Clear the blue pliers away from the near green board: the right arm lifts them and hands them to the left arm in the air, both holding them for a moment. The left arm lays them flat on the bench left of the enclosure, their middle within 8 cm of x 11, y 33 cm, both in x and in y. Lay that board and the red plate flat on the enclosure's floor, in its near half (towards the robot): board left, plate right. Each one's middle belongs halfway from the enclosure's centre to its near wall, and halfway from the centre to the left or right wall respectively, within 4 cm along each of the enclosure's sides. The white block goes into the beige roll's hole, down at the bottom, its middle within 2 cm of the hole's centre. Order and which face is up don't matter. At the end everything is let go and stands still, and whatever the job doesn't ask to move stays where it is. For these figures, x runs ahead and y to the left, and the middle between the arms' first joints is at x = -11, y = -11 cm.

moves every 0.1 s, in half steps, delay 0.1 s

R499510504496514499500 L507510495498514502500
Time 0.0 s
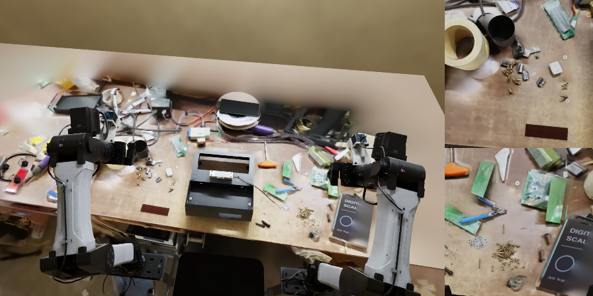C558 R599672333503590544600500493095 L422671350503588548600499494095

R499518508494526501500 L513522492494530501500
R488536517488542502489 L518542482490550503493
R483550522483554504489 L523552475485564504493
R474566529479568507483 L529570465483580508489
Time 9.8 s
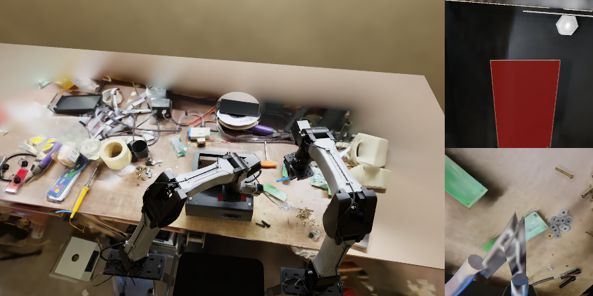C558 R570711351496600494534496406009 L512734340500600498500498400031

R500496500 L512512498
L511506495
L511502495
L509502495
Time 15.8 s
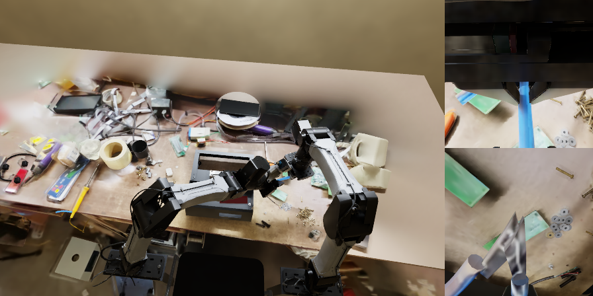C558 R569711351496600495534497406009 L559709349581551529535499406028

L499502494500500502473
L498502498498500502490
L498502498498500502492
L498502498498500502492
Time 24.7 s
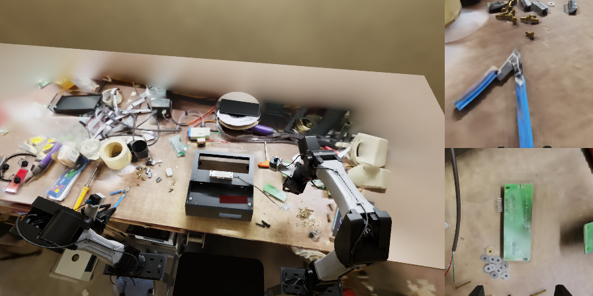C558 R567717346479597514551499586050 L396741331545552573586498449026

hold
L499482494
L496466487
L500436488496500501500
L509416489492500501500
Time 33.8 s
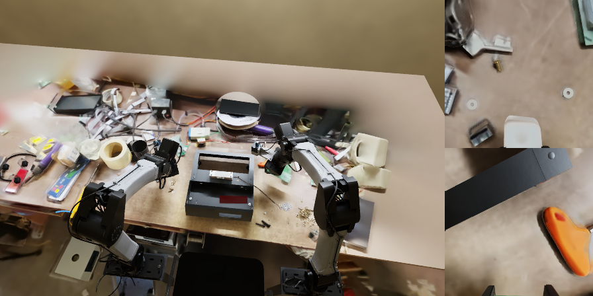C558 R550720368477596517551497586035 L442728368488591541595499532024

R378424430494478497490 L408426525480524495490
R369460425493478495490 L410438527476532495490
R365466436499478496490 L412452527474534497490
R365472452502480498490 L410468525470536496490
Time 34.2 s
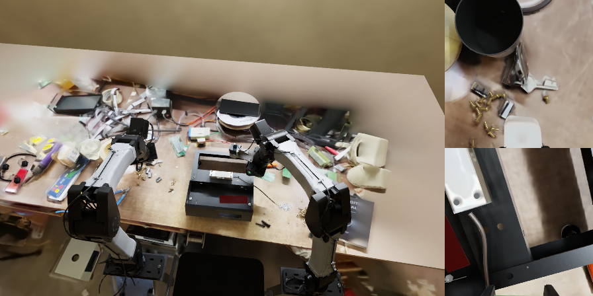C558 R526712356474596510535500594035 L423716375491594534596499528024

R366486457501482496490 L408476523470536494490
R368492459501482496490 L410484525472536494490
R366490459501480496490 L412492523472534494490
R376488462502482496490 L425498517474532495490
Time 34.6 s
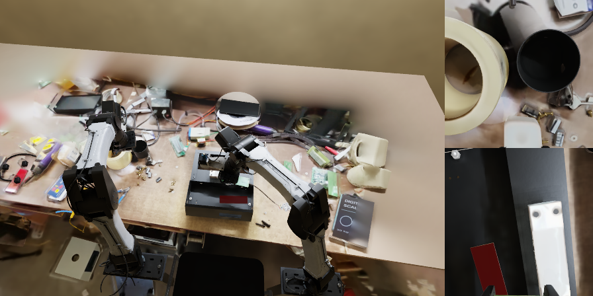C558 R500712348473596506521500598035 L404713383496597522598500517024

R386488463502482496490 L434502514476530495490
R413504471503488494490 L449502506480528495490
R434518479503490494490 L457500505482524496490
R473532489499496492490 L470498500486520496490
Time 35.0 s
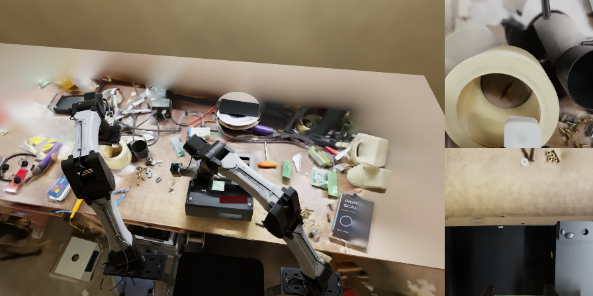C558 R480714342471596504510499600035 L392714387498599513600501508024

R496534498501500494490 L480496499489516495490
R509516505 L493498493491512495490
R509500509 L503496492495508495490
R500472516510502503490 L509498491497506496490
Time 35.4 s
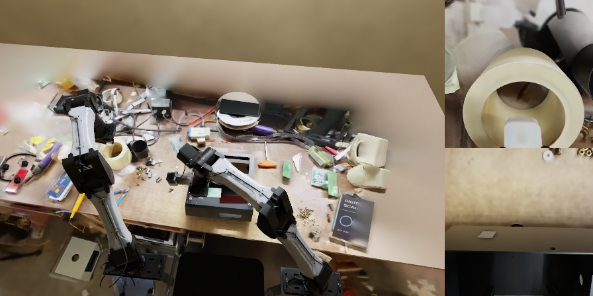C558 R481722340476597499509503600035 L388714388499600509600500503024

R498468516509502505490 L509496495499506496490
R500468514510502503490 L508496499
R500468514509502505490 L506496501
R498468514507502505490 L506496503
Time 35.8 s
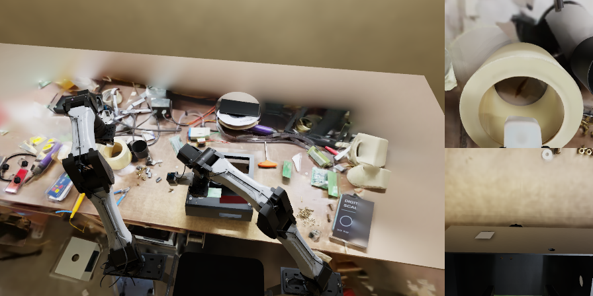C558 R480722341476597501509501600035 L389714387501600508600499501024

R499470510507502505490 L504496502
R501472508505502505490
R504484502
R504492501
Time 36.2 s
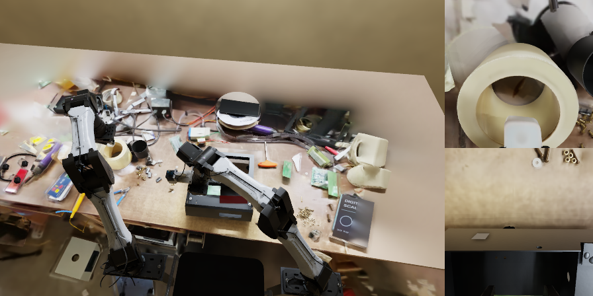C558 R480718342474596504509499600035 L389714387502600509600498500024

hold
R502502498
R502502498
R502502498
R502502496
R502502496
R502504498
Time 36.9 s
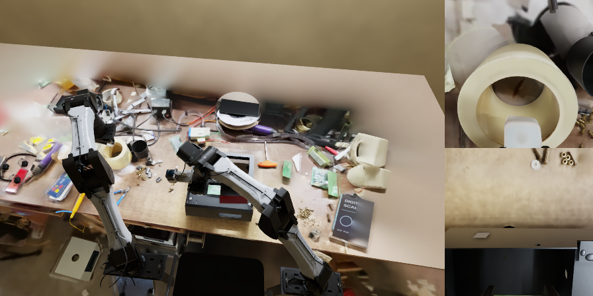C558 R480718341474596504509498600035 L389713388502600509600498500024

hold
R500504500
R500504498
R500504498
R500504500
hold
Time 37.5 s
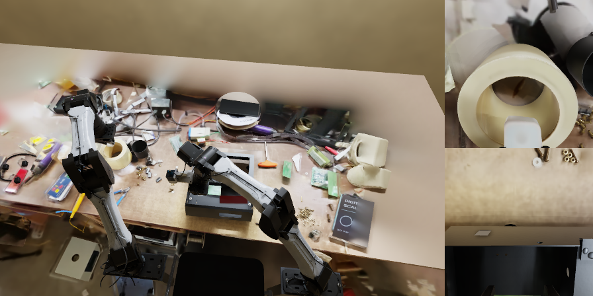C558 R480718341474597504509499600035 L389713388502600509600498500024

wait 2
R492514503 L496518501496498501490
R487526506502500502490 L494534503492498503490
R487548506 L493556505490498503490
R489568507 L493570505490500503490
R491564505 L494570501494500503490
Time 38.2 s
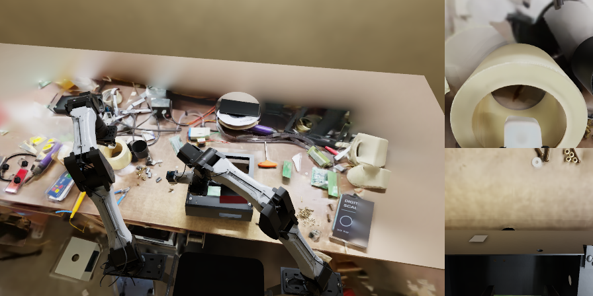C558 R480726341476597502510500600035 L388721388503600503600497500024

R487548508 L496570499494500503490
R485536510505500505490 L496560499
R487528508505500505490 L495546505
R489524507 L496540501499500504490
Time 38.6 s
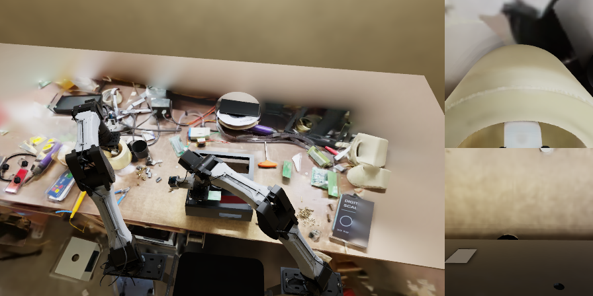C558 R480732342475597503510499600035 L388730387503600500600497500024

R496530501502500500490 L498534500498500504490
R496520501 L498524500
R496508503 L499520496
R496506501 L499516494
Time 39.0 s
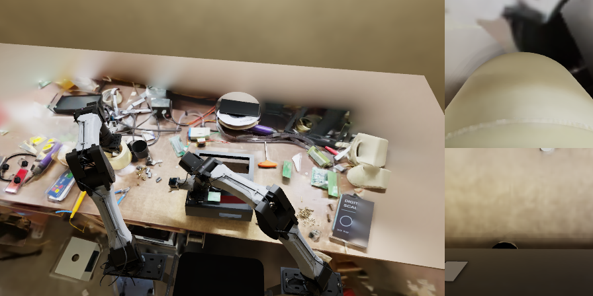C558 R480734342474597503510499600035 L388732388503600501600497500024

R498508500 L499514492
R498508500 L499512494
R498508500 L501512494
R498506500 L501510494
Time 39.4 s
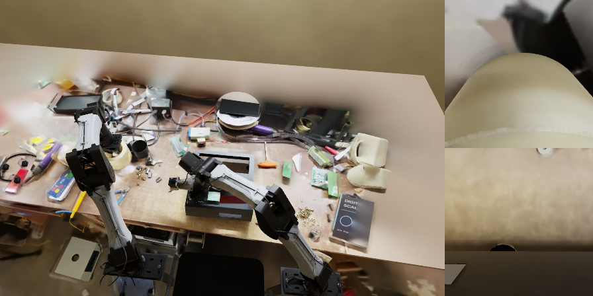C558 R479735342474597504510499600035 L388733387502600500600498500024

R500506500 L501506496
R500506498
R500506498
R500506498
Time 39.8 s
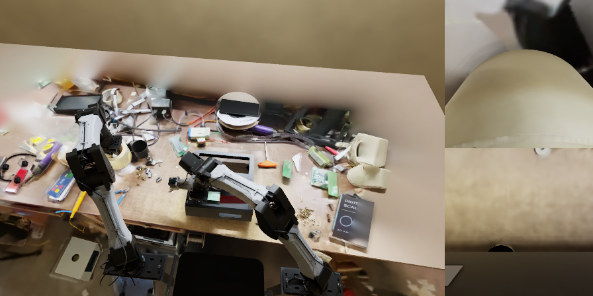C558 R479735342474597504510498599035 L388734387501600499600499500024

R498504498
R498504498
R498504498
R500504498
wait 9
R500502500498500500514 L500500500500500500514
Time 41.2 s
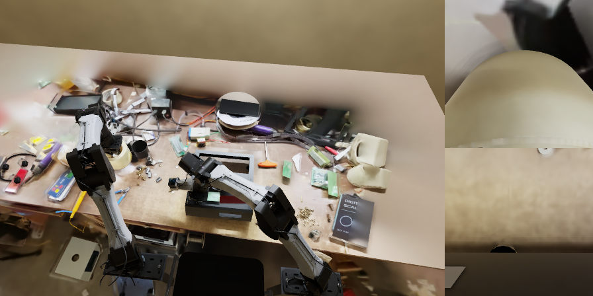C558 R479735342475597504510498600035 L388734387501600499600499501024

R500502500498500500509 L500500500500500500509
R500502500498500500505 L500500500500500500505
hold
hold
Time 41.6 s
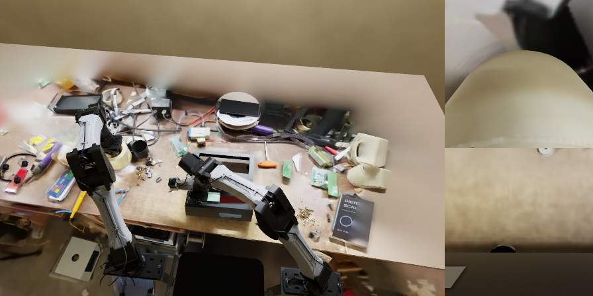C558 R479735342475597504510498600043 L388734387501600499600499501031

hold
hold
R504480501 L499488504
R510462499 L497474506
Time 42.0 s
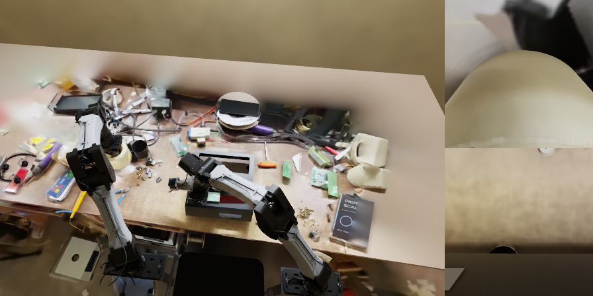C558 R479735342475597504510498600043 L388733387501600499600499501031

R520428499 L497446508504500501500
R529402498 L499422504508500501500
R547366492501502504500 L509394489512502500507
R566336492503506506500 L517368478516502498507
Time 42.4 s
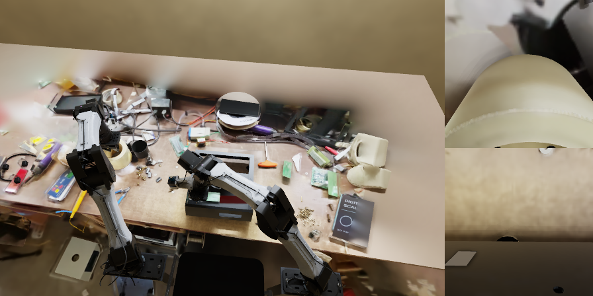C558 R482726341476597503511500599043 L388726388501600501600499501035

R601334483505514509512 L534350458527506497520
R622344477507522511512 L545336447536510499517
R633376469503526510514 L550356442536512499520
R627404470503528510508 L546382457536516499512
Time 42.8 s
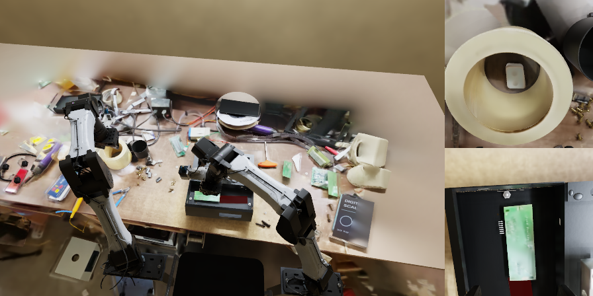C558 R500704338473596508521498598059 L394705378501599514600499499061

R604430477501526508510 L537422479529514498512
R587444479501522508506 L530448488523514497506
R565452484503516508506 L518464498516510498500
R553460483503514506500 L512470504514508500500
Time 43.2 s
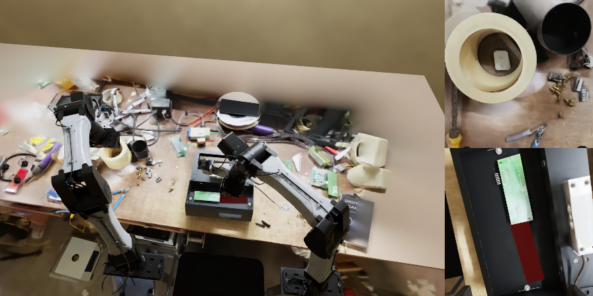C558 R513697336472595511532499595069 L397700375503598520600498495070

R534468486503508506500 L507470507514506500500
R522476489501504504500 L507472505512506500500
R515484492 L508472503512506500500
R513486492 L508472503512506502500
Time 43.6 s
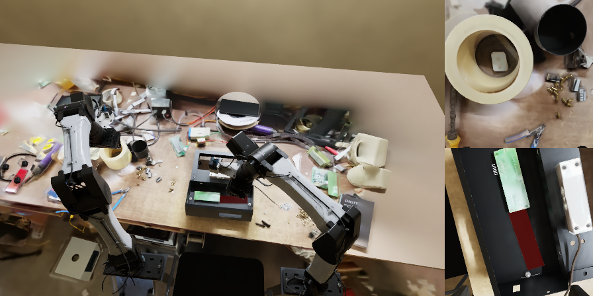C558 R515695335471595511534499594069 L397699375504598521600498494070

R511484493 L506476503510504501500
R511484493 L504484502508504501500
R509486495 L501494504
R507488495
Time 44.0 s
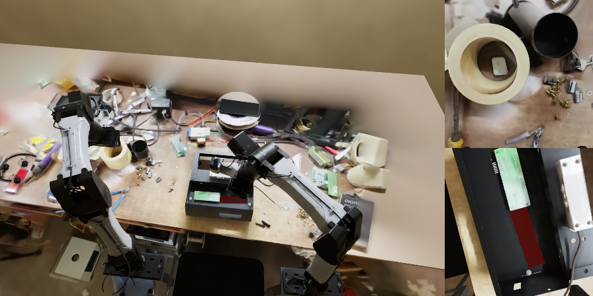C558 R516694335470595512534499594069 L398696376503597526600499492070

R502494498
hold
hold
hold
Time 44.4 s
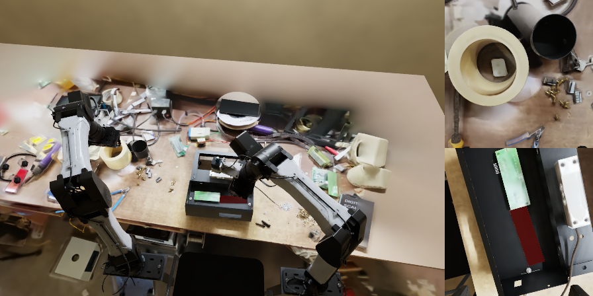C558 R516693334470595512534499594069 L398696376504597526600498492070

hold
hold
hold
hold
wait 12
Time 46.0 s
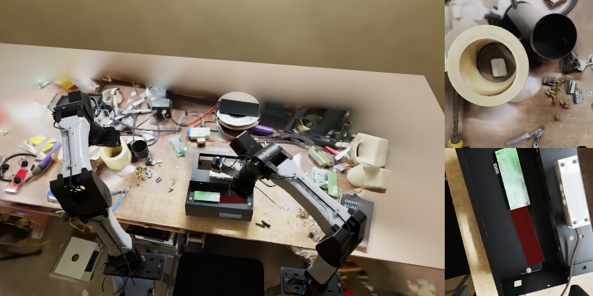C558 R516693334470595512534499594069 L398697376504597525600498492070

hold
hold
hold
hold
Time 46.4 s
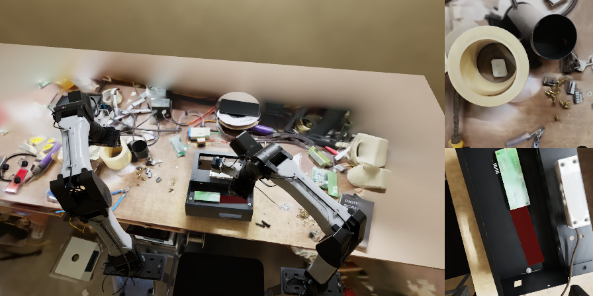C558 R516693334470595512534499594069 L398696376504597526600498492070

done
